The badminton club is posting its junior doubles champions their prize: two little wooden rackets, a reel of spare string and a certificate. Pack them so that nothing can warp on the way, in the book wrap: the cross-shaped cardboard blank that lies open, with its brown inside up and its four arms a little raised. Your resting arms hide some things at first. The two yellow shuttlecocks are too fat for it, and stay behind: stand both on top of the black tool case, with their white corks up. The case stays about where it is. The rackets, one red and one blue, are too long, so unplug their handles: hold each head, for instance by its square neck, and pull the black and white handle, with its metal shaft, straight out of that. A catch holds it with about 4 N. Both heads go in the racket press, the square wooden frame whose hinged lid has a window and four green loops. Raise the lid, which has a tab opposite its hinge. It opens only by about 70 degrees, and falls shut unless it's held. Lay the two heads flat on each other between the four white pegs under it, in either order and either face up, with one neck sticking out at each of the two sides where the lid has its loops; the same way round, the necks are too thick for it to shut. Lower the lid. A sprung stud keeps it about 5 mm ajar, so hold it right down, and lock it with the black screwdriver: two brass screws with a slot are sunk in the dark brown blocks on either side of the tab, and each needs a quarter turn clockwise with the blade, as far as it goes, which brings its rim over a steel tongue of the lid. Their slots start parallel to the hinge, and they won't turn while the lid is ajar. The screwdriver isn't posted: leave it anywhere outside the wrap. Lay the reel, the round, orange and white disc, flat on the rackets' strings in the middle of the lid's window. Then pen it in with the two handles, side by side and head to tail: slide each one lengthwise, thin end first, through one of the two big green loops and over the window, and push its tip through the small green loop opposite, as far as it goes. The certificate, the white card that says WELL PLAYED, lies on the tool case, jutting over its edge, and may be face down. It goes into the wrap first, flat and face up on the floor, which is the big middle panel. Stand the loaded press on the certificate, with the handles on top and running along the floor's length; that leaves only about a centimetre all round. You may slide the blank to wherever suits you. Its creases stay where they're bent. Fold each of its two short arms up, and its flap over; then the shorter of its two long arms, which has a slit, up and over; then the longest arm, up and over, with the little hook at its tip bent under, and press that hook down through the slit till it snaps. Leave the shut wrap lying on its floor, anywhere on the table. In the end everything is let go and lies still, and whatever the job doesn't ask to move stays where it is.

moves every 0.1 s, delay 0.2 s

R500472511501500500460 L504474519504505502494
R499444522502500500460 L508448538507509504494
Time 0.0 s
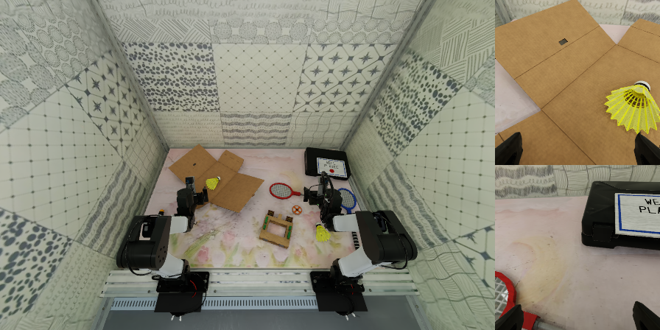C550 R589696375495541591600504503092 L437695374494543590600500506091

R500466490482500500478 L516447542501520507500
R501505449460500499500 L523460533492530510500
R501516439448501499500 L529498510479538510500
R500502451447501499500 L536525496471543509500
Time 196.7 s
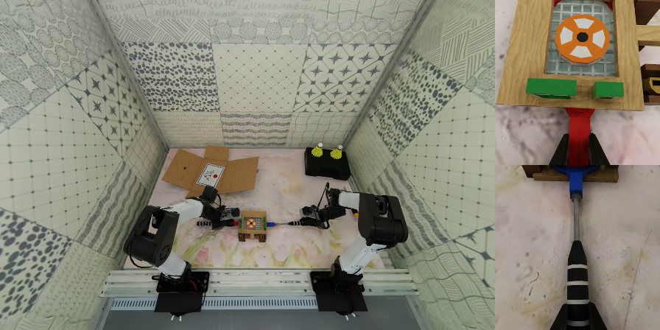C550 R569710334426568495495502600017 L486709331565576496497498400016

R511499503
R512500502
R510500502
R507499502
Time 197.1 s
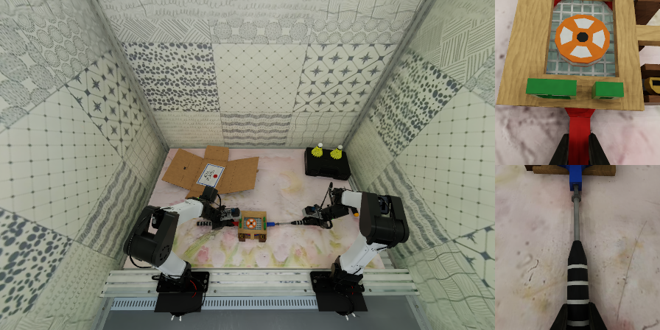C550 R572710335427568495495501600017 L486709331565576496497498400016

R504499502
R504498502
R504499502
R504499502
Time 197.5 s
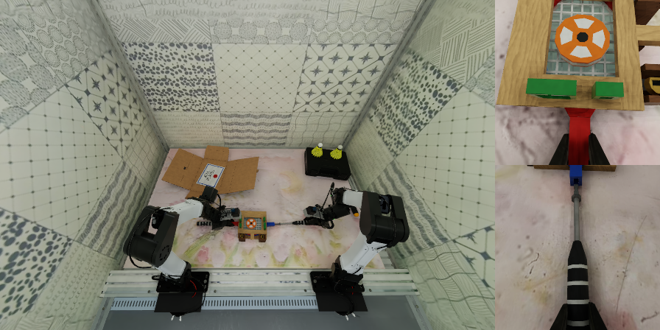C550 R573710335428569495494501600017 L486709331565576496497498400016

R503499502
hold
hold
hold
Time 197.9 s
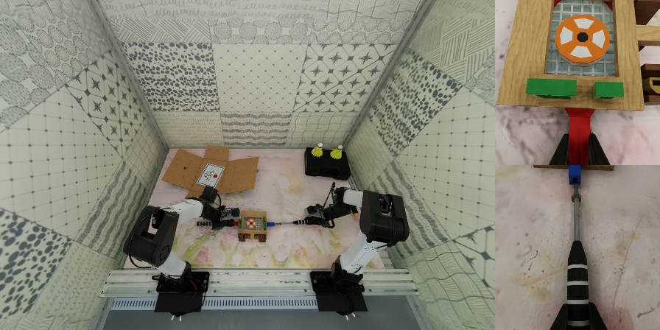C550 R574710335427569495494501600017 L486709331565576496497498400016

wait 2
R499495499
R498490496
R495480491
R493472488502502500490
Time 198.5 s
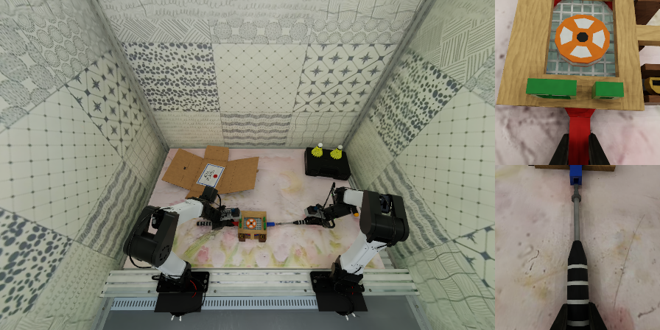C550 R574709335427568494494502600017 L486709331565576496497498400016

R487473482502504500490
R483481476499506500490
R483490477496507502490
R482495485497506502490
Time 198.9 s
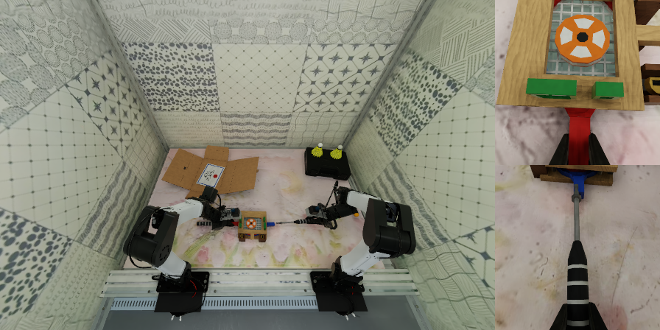C550 R573702331428570499496497600018 L486709331565576496497498400016

R482497493499505502490
R481498497500504502490
R483497500502504503490
R485497502502504503490
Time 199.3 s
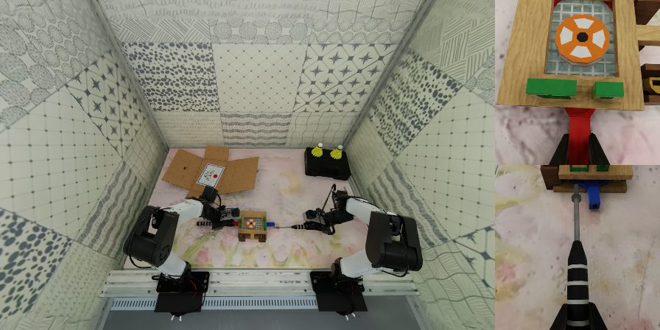C550 R568701326429570498499502600018 L486709331565576496497498400016

R486497503502504503490
R485497504503503503490
R485498504503502504490
R487497503503502504490
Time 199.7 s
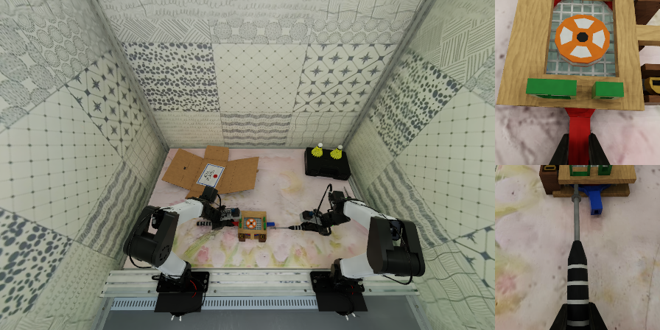C550 R566702326430571499501503600018 L486709331565576496497498400016

R490496504503502504490
R492496503503502504490
R493495503503501504490
R493495502503500504490
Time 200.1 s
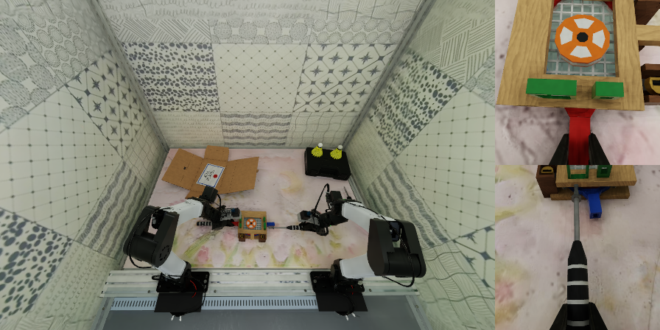C550 R564702326429571499502503600018 L486709331565576496497498400016

R492495502503500504490
R494496502503500503490
R496497501
R498499501
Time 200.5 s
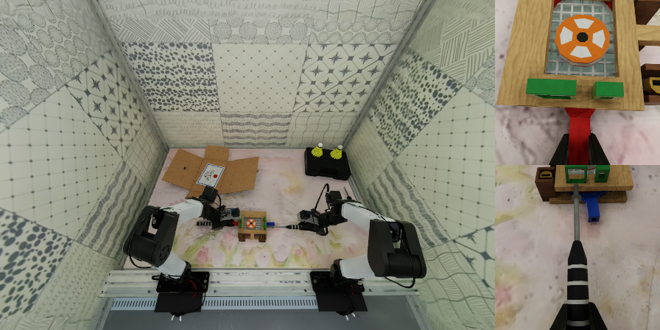C550 R563701326428569501502501600018 L486709331565576496497498400016

hold
hold
hold
hold
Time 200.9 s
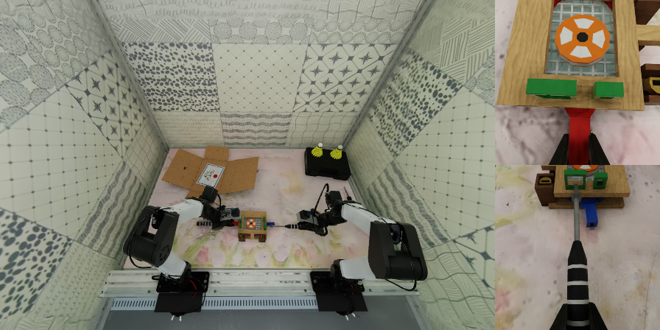C550 R562701327427568502502500600018 L486709331565576496497498400016

hold
R500502498500501501490
R498504497
R497505497500502502490
R494503500501502502490
R493501502502501502490
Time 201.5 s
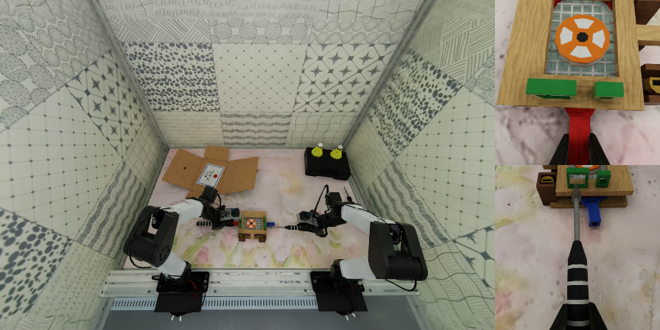C550 R562702325427568501503501600018 L486709331565576496497498400016

R493500503
R493499504
R493499504
R493499503
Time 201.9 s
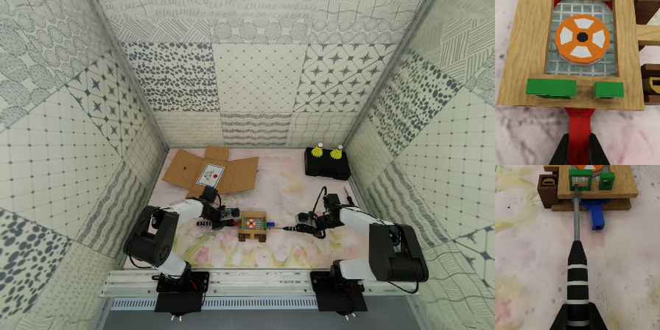C550 R559703325426567502503500600018 L486709331565576496497498400016

R492499503
R492499503
R493499504
R493499505
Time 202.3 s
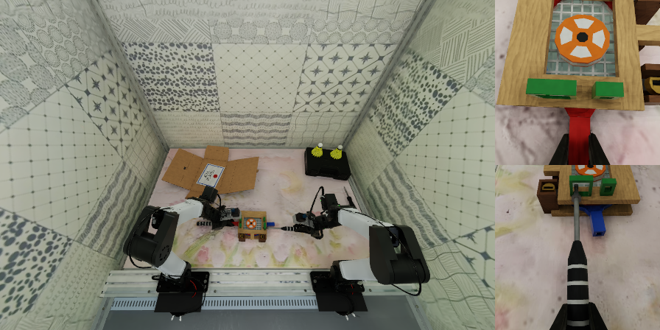C550 R557703324425567502503500600018 L486709331565576496497498400016

R493499504
R493499504
R493499504
R492500505
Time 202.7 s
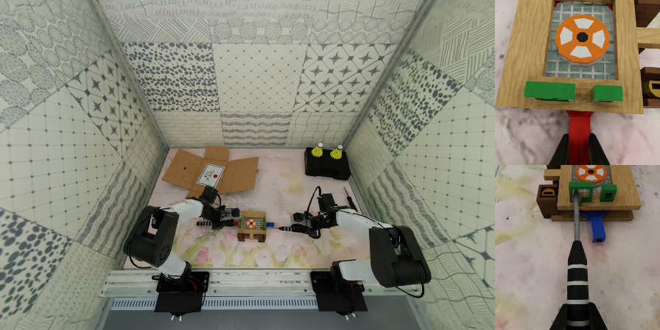C550 R554703324425566502503501600018 L486709331565576496496498400016

R492500506
R491500506
R500500500500500500490 L502500500
R500500500 L503500499
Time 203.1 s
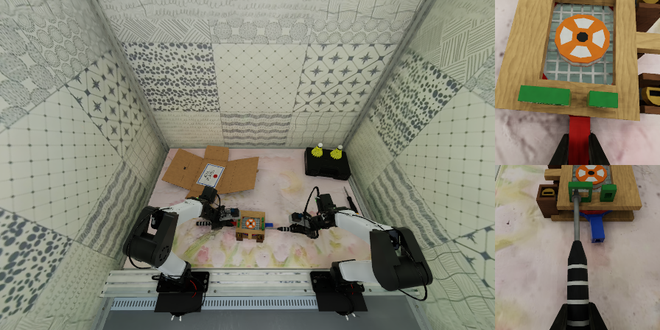C550 R553703324426567502505503600018 L485709331565576496496498400016

L503500499
L503500499
R501499501502501500490 L503500499
R502499501502502501490 L503500499
R503499500503503501490 L503500500
R504498500504504501490 L503500500
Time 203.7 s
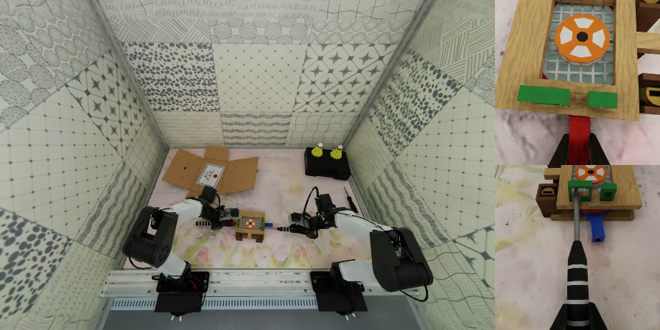C550 R553703324426567502505502600018 L485709331565576496496498400016

R502498501503504501490 L502500500
R500498503502503501490
R496498505
R494498506
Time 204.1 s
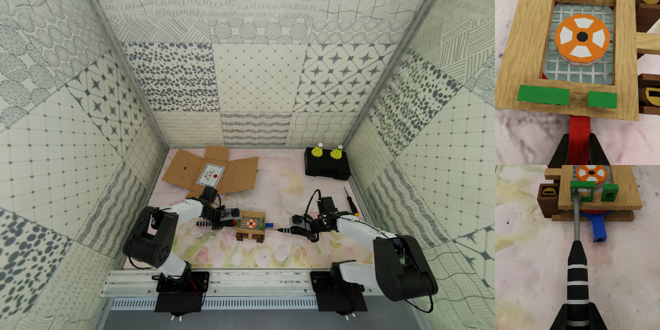C550 R553703322425566505507500600018 L486709331565576496496498400016

R494498506
R491498507
R500500500500500500490
R500500500
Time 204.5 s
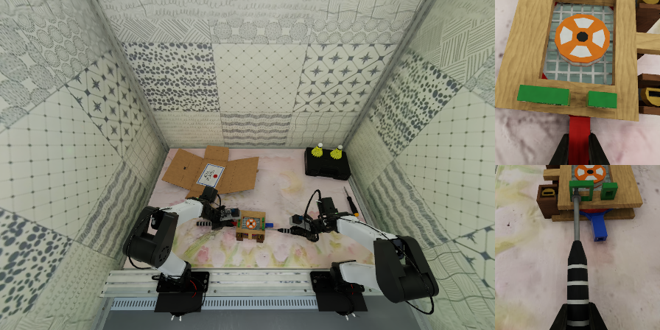C550 R553703322425566505510503599018 L486709331565576496497498400016

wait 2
R501499502
R501498503
R503497504503500500490
R503495505503500500490
